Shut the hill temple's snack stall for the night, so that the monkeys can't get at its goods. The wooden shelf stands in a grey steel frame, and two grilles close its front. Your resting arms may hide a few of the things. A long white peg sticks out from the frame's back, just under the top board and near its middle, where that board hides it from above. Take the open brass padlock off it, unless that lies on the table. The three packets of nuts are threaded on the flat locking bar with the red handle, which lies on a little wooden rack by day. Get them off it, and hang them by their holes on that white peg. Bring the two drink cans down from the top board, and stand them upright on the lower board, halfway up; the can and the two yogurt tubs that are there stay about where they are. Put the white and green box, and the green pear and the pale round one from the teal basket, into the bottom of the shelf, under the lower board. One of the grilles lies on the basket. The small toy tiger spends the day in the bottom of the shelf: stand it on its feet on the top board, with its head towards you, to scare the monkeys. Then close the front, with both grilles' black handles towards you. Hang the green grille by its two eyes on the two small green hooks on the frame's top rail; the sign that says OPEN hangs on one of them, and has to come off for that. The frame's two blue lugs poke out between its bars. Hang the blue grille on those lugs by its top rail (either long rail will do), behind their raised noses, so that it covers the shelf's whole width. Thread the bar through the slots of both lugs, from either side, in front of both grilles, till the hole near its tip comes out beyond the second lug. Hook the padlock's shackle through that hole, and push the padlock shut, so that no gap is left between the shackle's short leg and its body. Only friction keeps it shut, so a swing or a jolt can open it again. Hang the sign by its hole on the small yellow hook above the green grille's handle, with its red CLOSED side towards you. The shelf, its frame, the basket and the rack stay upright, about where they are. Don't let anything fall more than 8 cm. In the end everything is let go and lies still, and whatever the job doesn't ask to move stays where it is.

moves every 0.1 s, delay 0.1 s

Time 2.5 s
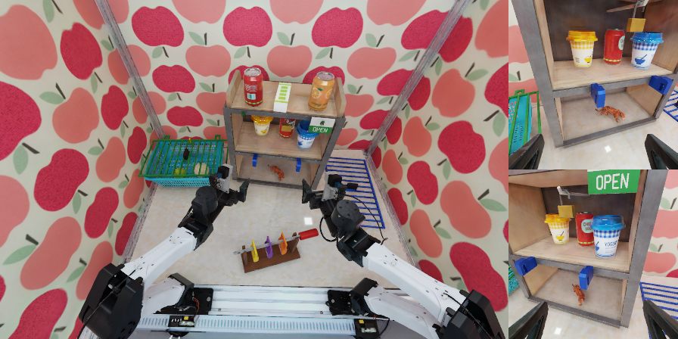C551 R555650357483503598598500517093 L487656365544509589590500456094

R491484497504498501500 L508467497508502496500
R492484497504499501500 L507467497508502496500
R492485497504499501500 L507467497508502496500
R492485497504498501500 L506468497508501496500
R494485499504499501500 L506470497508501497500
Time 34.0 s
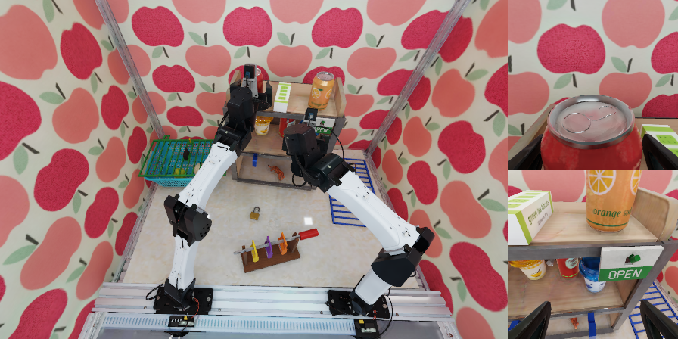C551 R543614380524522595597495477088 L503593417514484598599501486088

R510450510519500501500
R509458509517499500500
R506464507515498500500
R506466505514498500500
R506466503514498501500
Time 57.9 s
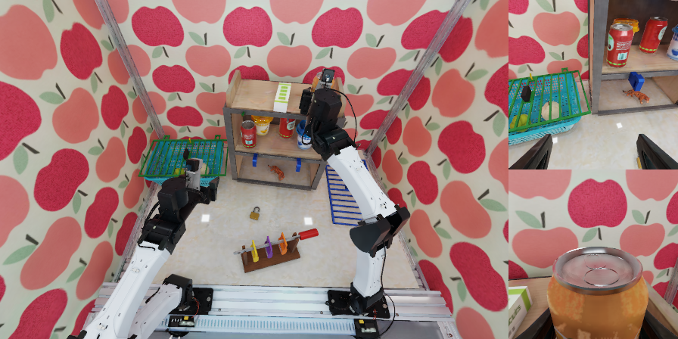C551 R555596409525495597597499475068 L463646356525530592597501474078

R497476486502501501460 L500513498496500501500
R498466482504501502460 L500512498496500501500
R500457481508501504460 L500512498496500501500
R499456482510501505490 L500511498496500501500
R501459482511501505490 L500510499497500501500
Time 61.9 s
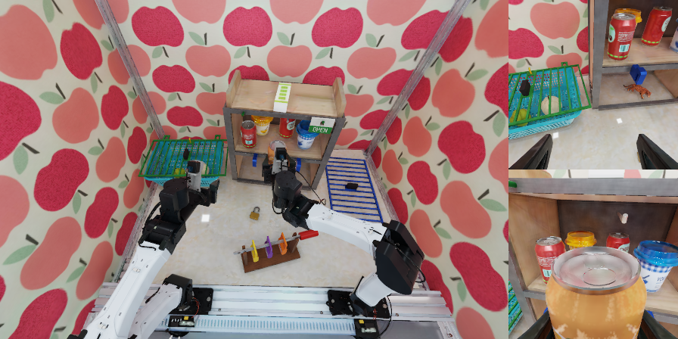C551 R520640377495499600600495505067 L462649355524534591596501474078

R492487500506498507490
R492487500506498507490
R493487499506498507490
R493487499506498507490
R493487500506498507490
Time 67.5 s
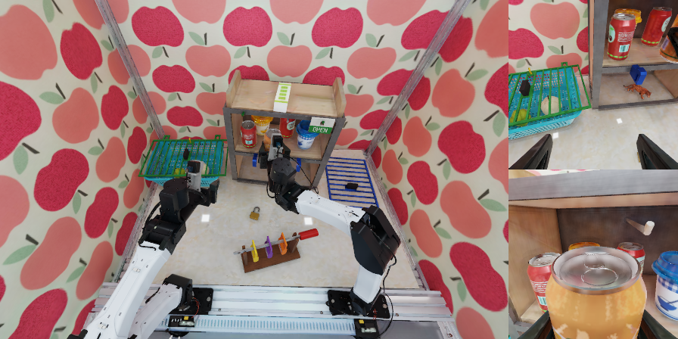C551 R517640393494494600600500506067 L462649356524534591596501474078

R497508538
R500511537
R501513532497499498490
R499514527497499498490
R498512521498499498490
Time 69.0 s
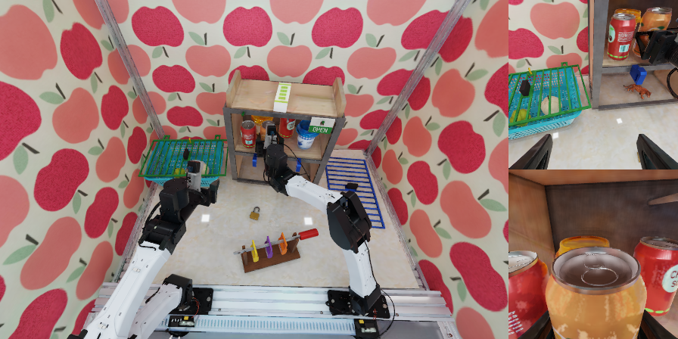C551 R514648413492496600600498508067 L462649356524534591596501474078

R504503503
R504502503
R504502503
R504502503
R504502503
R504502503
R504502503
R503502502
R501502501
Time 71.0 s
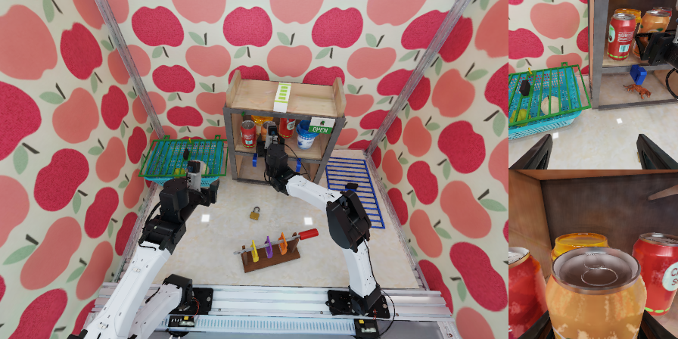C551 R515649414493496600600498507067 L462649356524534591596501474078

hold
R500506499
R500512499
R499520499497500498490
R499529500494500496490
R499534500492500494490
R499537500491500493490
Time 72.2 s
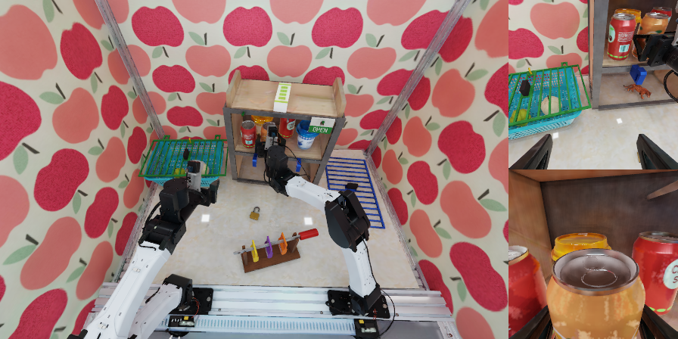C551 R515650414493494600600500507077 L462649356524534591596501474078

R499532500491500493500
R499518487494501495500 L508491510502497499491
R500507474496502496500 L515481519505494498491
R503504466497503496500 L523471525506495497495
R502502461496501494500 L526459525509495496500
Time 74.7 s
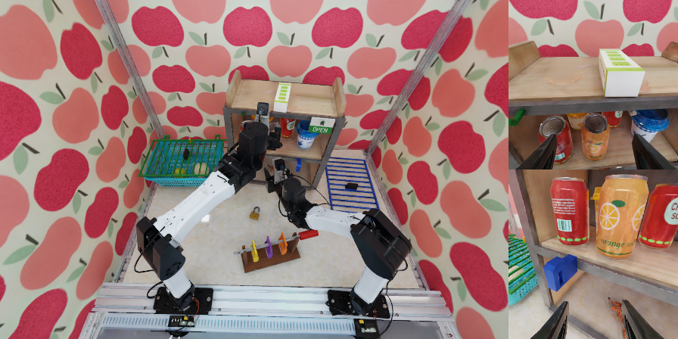C551 R517665383465507593593494536052 L514613388522509597597502478070

R503518479493474495500 L525480516506498499500
R505519478493473495500 L524484516505499499500
R508518476495473496500 L518483511505499499500
R510518475496473497500 L513479508505500498500
R514523476496477498500 L507483503504500499500
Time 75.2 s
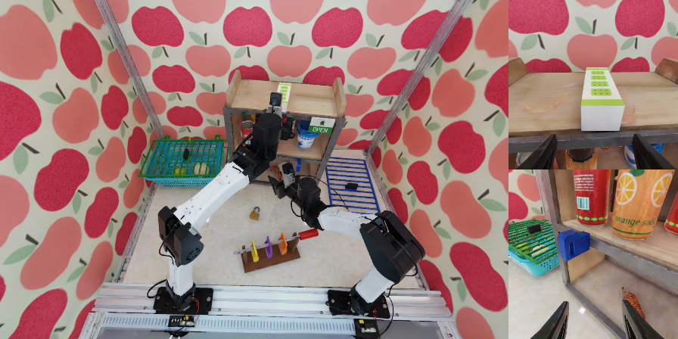C551 R521672378441514580580496560052 L522607395521502598598501479070

R517526479496480499500 L504489499
R510517482498485499500 L504496498
R514518486499489500500 L504498499
R519522490499492500500 L504498499
R517523492499495499500 L504498499
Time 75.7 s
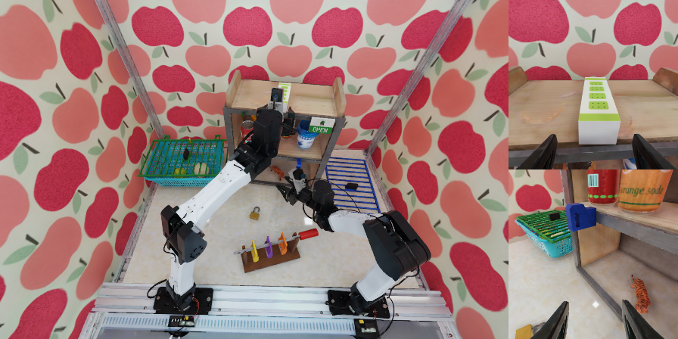C551 R530679374427514567568500574052 L523604396521499598598501479070

R520529497498500498500 L504498499
R520531499498502497500 L504498499
R521531500498503497500 L504499499
R526535506498508497500 L503502499
R527534511498511498500 L502504500
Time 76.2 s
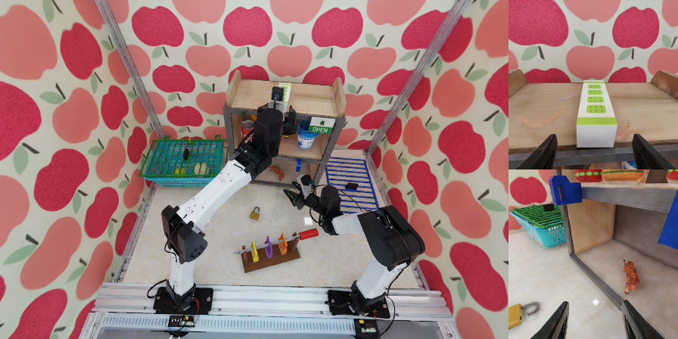C551 R538688374430516569570501571052 L523603395522498598598500478070

R525532512499512498500 L501504501
R521527516500512498500 L500504501
R516520518501512499500 L500504501
R512516519501511499500 L500504501
R510511519501510499500 L500504500
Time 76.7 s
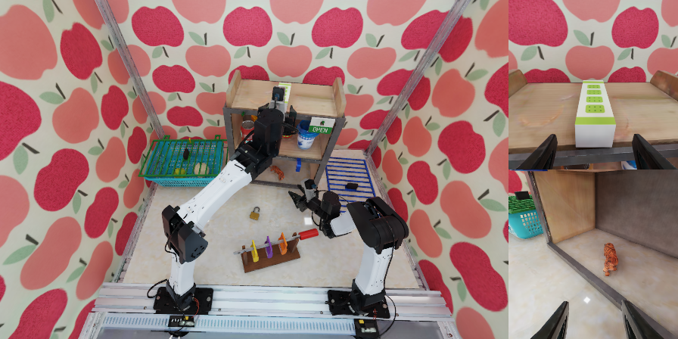C551 R545700379438517577578500562052 L524603395522498598598501478070

R507509515501507499500 L500504500
R505510510499505499500 L500504500
R503514507498504499500 L500504500
R502515506497503499500 L501504500
R501515505497503499500 L501504500
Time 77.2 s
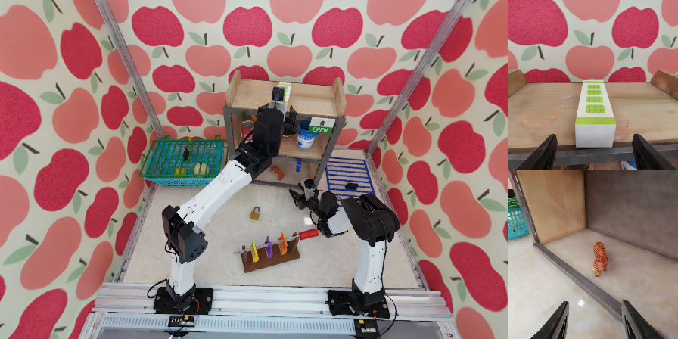C551 R546702383443515581581498558052 L523603395522498598598501478070

R500514505497503499500 L501504500
R500513504497503499500 L501504500
R501510504497502499500 L500503500
R502509502497502499500 L500503501
R501507502497502499500 L500503501
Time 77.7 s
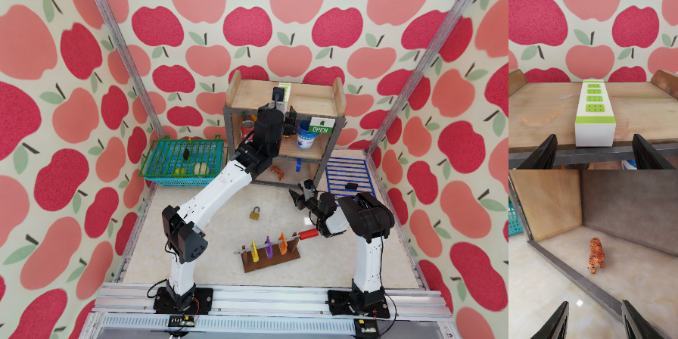C551 R547705384444515582583498556052 L524603395522498598598501478070

R501508501497502499500 L501502501
R501509501496501499500 L500502501
R501509501496501499500
R501509501496501499500
R500509501496501499500
R500509501496501499500
R501509501496502499500
R501509501496502499500
R501510501496502498500
R501509501496501498500
R501510501496501498500
R501509500496501498500
R501510500496501498500
R501510501496501498500
R501509501496501498500
R501510501496501498500
R501509501496501498500
R501510500496501498500
R500510500496501498500
R500510500496501498500
R501509501496501498500
R501510501496502498500
R501509501496502498500 L500501508499500501500
R501510501496501498500 L499502515
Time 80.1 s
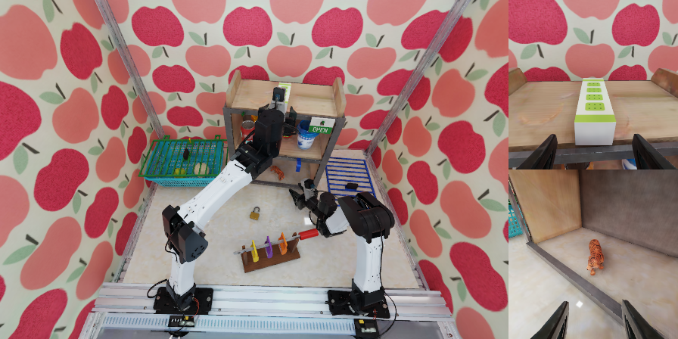C551 R547704385445514582583499556052 L524604395522499598598501478070

R501510500496501498500 L500501514
R501510500496501498500 L498501514
R501509500496501498500 L499497512
R501510501496501498500 L500493511
R501510501496501498500 L500493509
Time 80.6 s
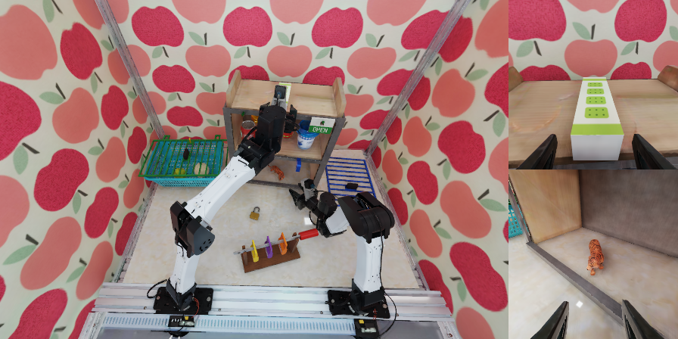C551 R547704385445514582583499556052 L525605402521500598598502479070

R501510501496501498500 L501496508500500499500
R501510501496501498500 L502499508
R501510500496501498500 L503500508
R500510500496501498500 L502502508500500499500
R500510500496501498500 L500500506
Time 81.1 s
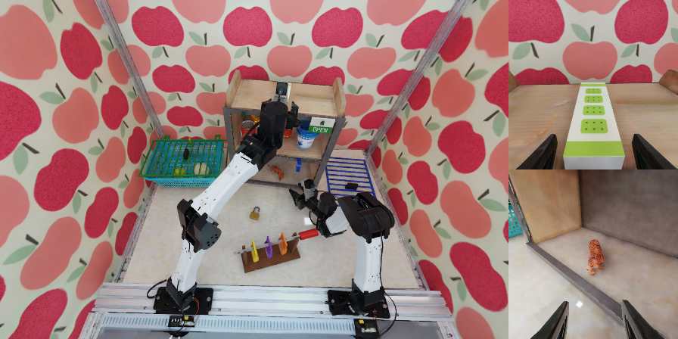C551 R547704385445514582583499556052 L526605404521500598598502479070

R501510500496501498500 L498498503
R501510501496502498500 L497495501
R501510501496502498500 L496493500
R501510501496501498500 L496493500
R501510500496501498500 L496493500
R501510500496501498500 L496493500
R501510500496501498500 L496493500
R501510500496501498500 L497493500
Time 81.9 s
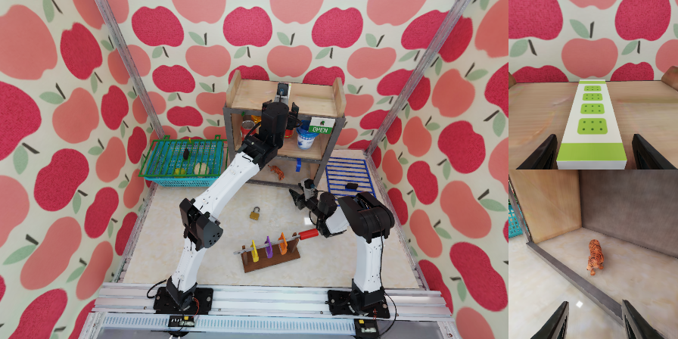C551 R547704385445514582583499556052 L526607406520501598598503480070

R501510500496501498500 L498493499
R501510501496501498500 L500494498
R501510501496502498500 L500496498
R501509500496501498500 L500496498
R501509500496501498500 L500496498
R501509500496501499500 L500496498
R501509500497501499500 L500496499
R501509500497501499500 L500496499
R501509500497501499500 L500496499
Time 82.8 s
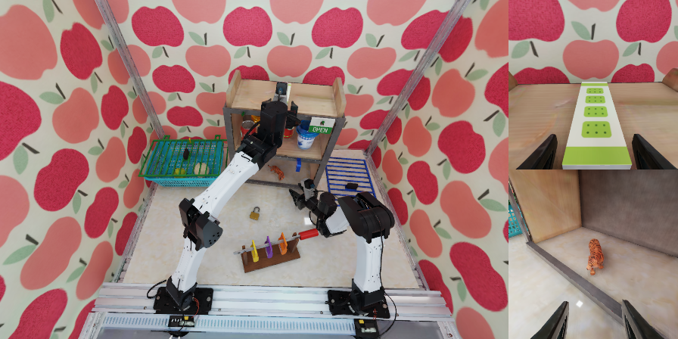C551 R547704385445514582583499556052 L526606406520500598598502480070

R501508500497501499500 L500497499
R501507500497501499500 L500498499
R500506500497501499500 L500498499
R500506500497501499500 L500498499
R500506500497501499500 L500498499
R500506500497500499500 L500498499
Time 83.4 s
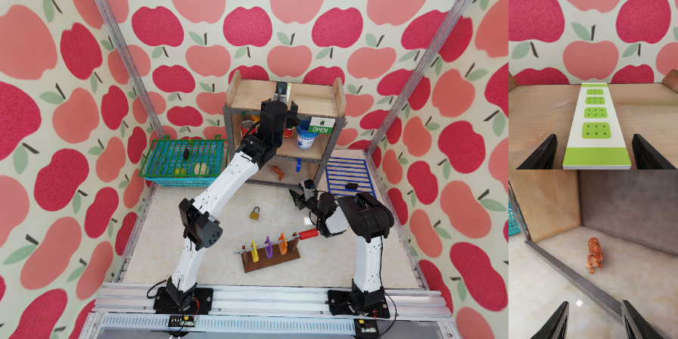C551 R547705385445515582583499555052 L526605406520500598598502480070

R500506500 L500498499
R499506500 L500497499501500499460
R500506500 L500496499501500499460
R500506500 L500486492505500497479
R500506500497501499500 L500475486508499496490
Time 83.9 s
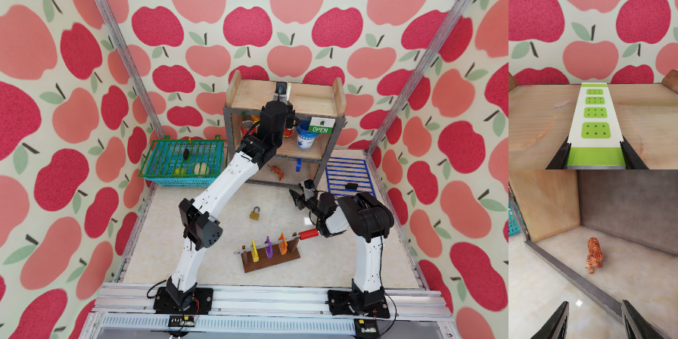C551 R547705385445515582583499555052 L526605406520500598598502480039

R500506500 L498474480508499496491
R500506500497500499500 L492472476507498496491
R500506500 L490473466505498496490
R500506500 L487473461505498496490
R500506500 L484474453504498496490
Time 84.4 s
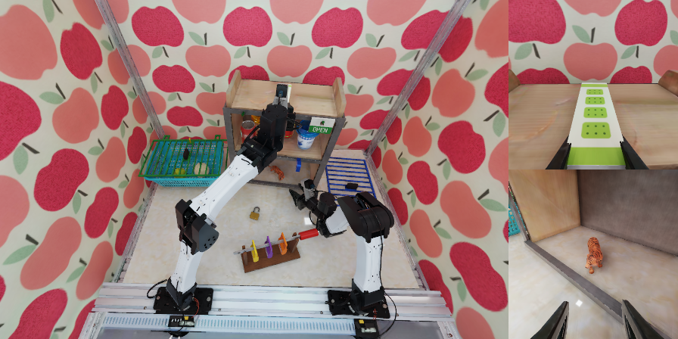C551 R547705385445515582583499555052 L526605402520498598598501480039

R499506500 L481474449504497496490
R499506500 L483474459504497495490
R500505500 L483474458504497494490
R500504500 L483477457504498494490
R500504500 L484483456502498496490
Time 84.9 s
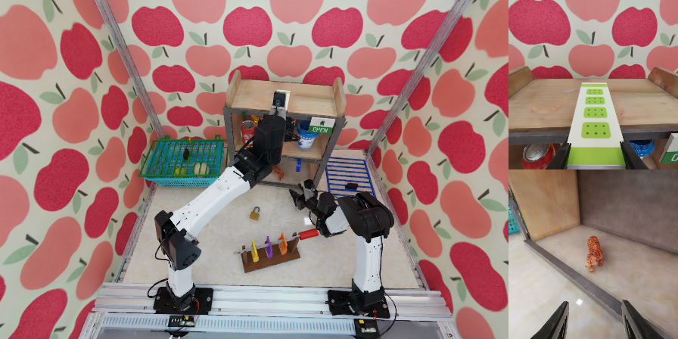C551 R547705385445516582583499555052 L523603387519499598598502481039

R500504500 L484480453503498495490
R500504500 L481479453503497494490
R500504500 L478485454504497493490
R500503500 L478487458505496491490
R500504500 L478501464504497491490
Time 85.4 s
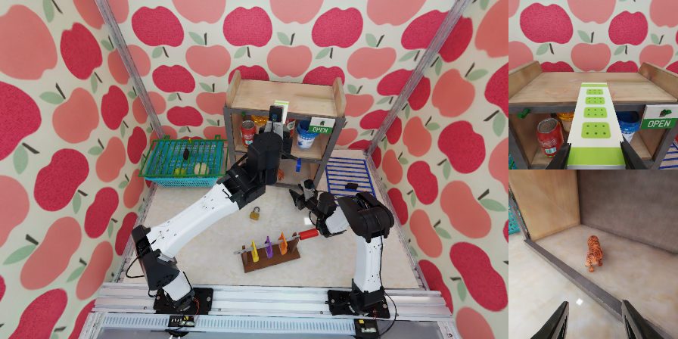C551 R547706385445516582583499555052 L519602369520500598598500480039

R500504500 L480511470504497492490
R500504500 L483512478503498494490
R500504500 L478511483503500495490
R500503500 L472510486504502494490
R500503500 L474503487504503494490
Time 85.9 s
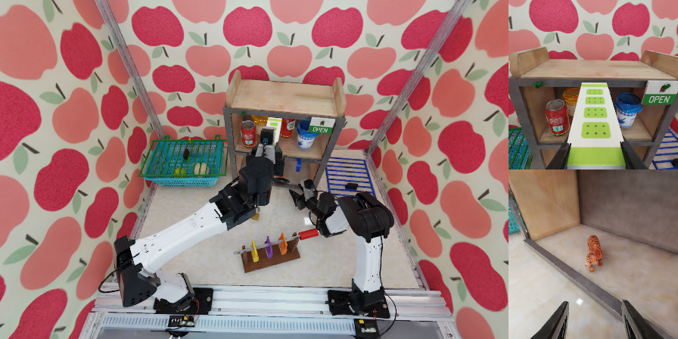C551 R547706385445516582583499555052 L514613362519501598598500481039

R500502500 L472502488504504493490
L472504489504506493490
L472511489503506495490
L472515490503507496490
L474515490504507496490
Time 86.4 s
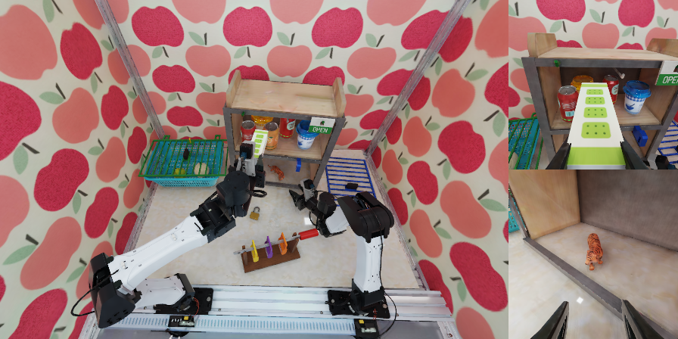C551 R547706385446517582583500555052 L502621359523502597597499477039

L474518490504508496490
L476519492504507496490
L478519493504507495490
L480519494504507495490
L482521496504506495490
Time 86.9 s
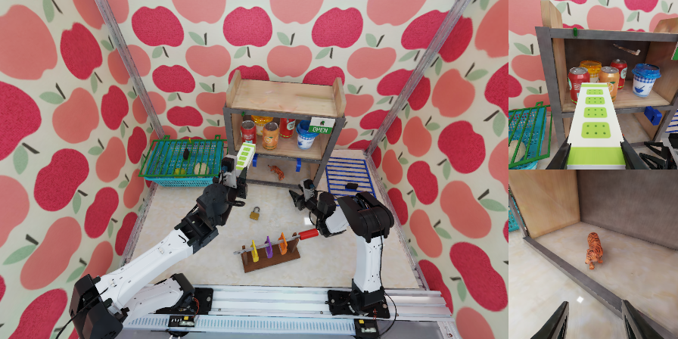C551 R547707385446518582583500555052 L490636358528504596596500472039

L484521498505505495490
L489516499506504495490
L492516502506502495490
L493515505506501495490
L493514507506500495490
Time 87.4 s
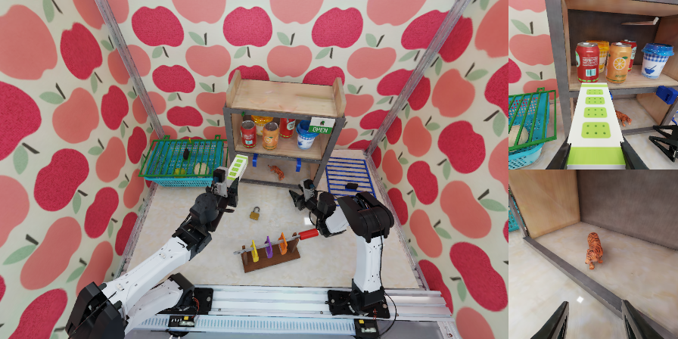C551 R547707385446518582583500555052 L484651359530507595595498470039

L493520511506498495490
L493521512507496495490
L495510509508497495490
L496509508508495494490
L498508509510493494490
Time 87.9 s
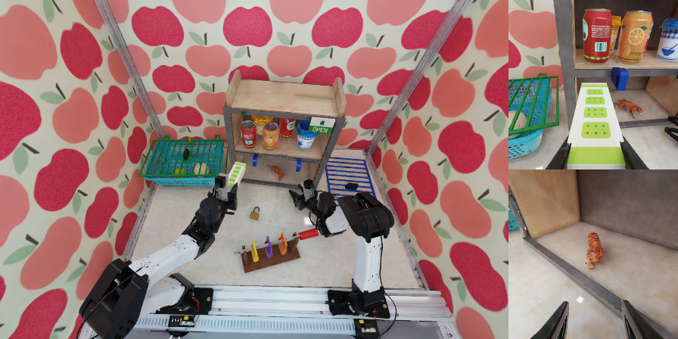C551 R547707385446518582583500555052 L481666364527510596596498473039

L498510509509493494490
L499518508507492495490
L503515506508492495490
L505511505508493495490
L505516501507493496490
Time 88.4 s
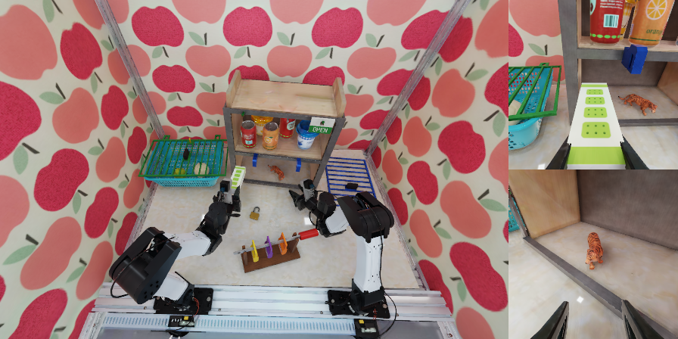C551 R547707385446518582583500555052 L483680369520510597598498480039

L505517499506493496490
L505514497506494496490
L506512496505495497490
L506506496506495497490
L507504496506496497490
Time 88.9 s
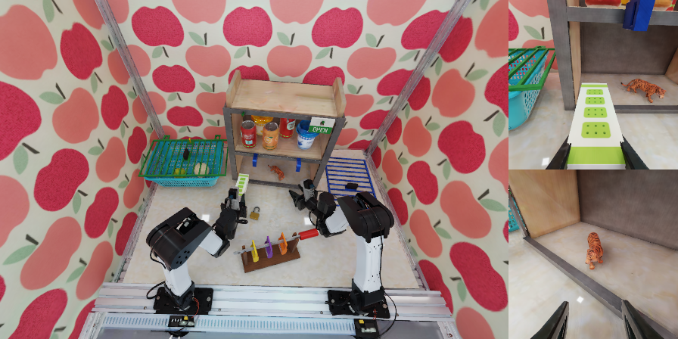C551 R547707385446518582583500555052 L487694368516512598599500484039

L505503497505497497490
L503500499505497497490
L502496500504498497490
L503496500504498498490
L503497499503499498490
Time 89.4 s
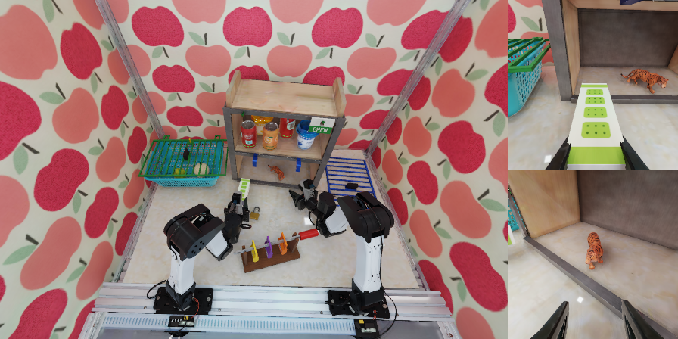C551 R547707385446518582583500555052 L489699368515513598599501485039

L503499499503499499490
L503500498502499499490
L503500498
L503497499503499499490
L501495500503499498490
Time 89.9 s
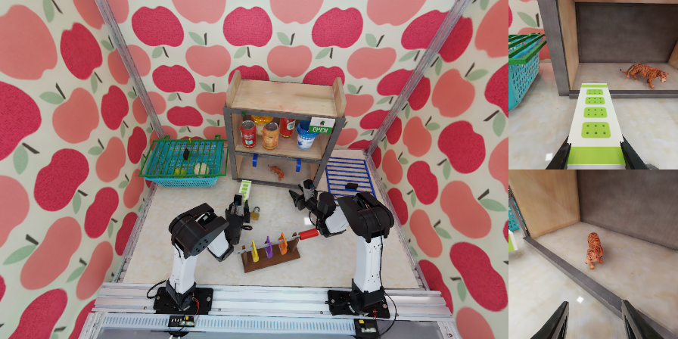C551 R547707385446518582583500555052 L490702367515515598599503484039

L500492500503499498490
L501491500504499498490
L501491500504499498490
L501491500504499498490
L501492500503499498490
L501492500503499498490
L500493500503499499490
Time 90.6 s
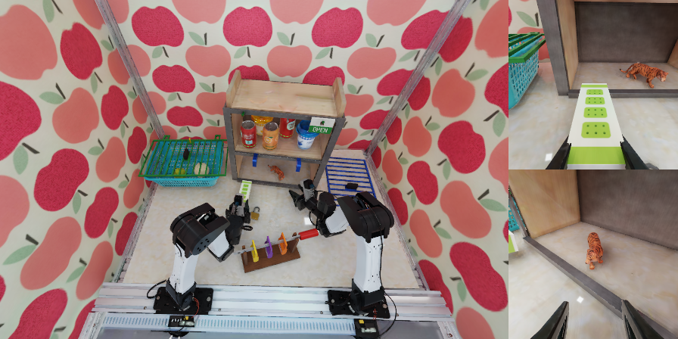C551 R547707385446518582583500555052 L490702367515514598599502484039

L500493500503499499490
L500494500503499499490
L500494500
L500495500
L500495500
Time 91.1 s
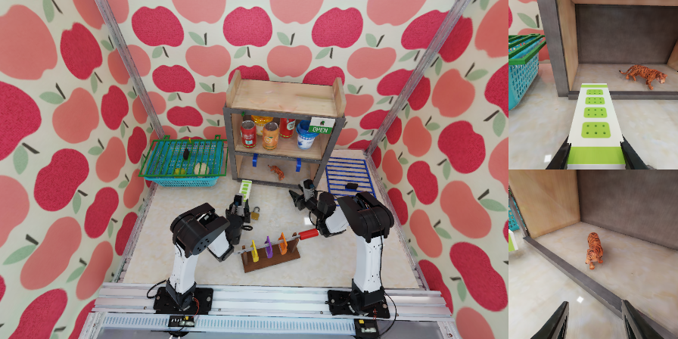C551 R547707385446518582583500555052 L490702367515513598599502484039

L500496500
L500496500
L500496500
L500496499
L500496499
L500496499
L500497500
L500498500
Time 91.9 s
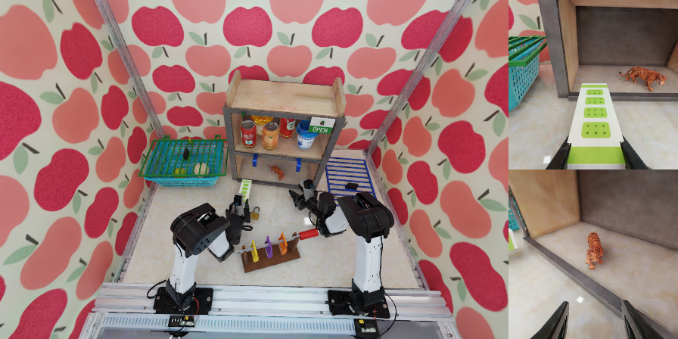C551 R547707385446518582583500555052 L490701367515512598599501485039

L500497500
L500498500
L500498500
L500498500
L501501511499500502490
L502505523497501504490
L504505533497502504490
L502508535497502504490
L503513533496502504490
L505515531496503504490
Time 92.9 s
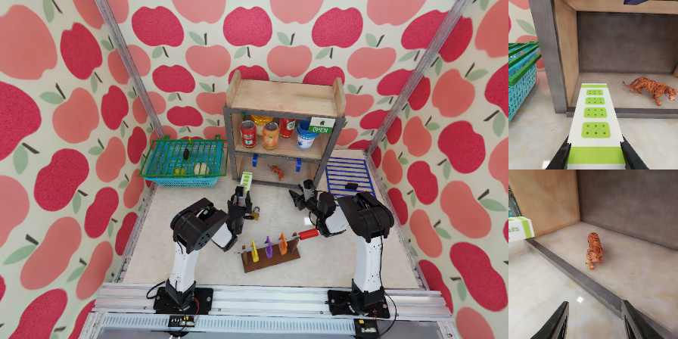C551 R547707385446518582583500555052 L491700379514511598599501486039

L506519531496503503490
L505522530496502503490
L504522531496502503490
L504519531496502503490
L503513533497502502490
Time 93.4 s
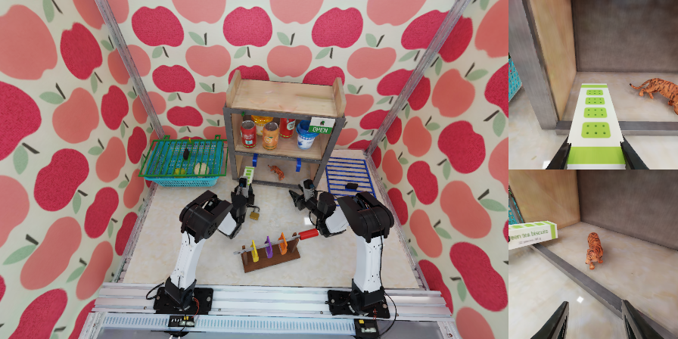C551 R547707385446518582583500555052 L494705391514513598599502486039

L503510533
L503510530498502501490
L503511526497501501490
L502511517497501502490
L501510514497501502490
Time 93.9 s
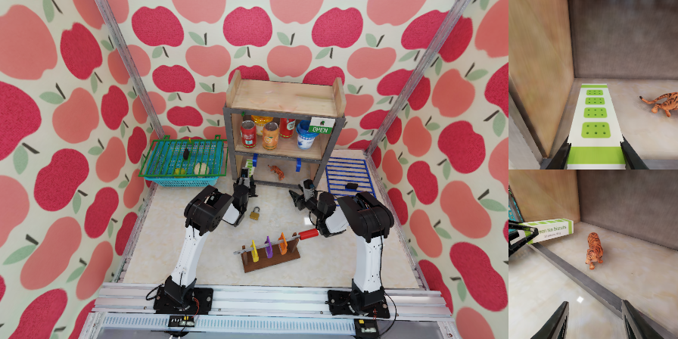C551 R547707385446518582583500555052 L495707404514512598599501486039

L500509513497501502490
L499508514497501502490
L500506513498500501490
L501504510499500501490
L502503509500501500490
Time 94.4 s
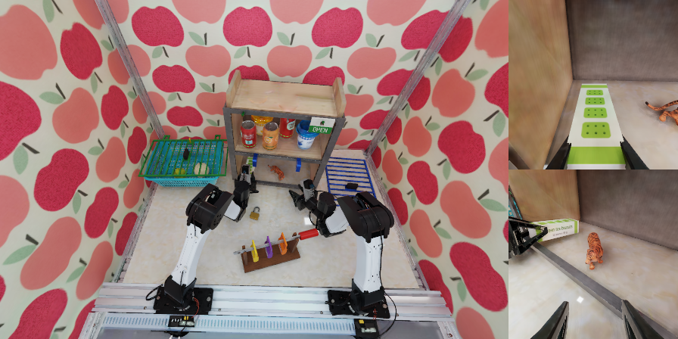C551 R547707385446518582583500555052 L496708409514513598599501486039

L502503508
L502501509501500500490
L501501507
L500502505
L499503502
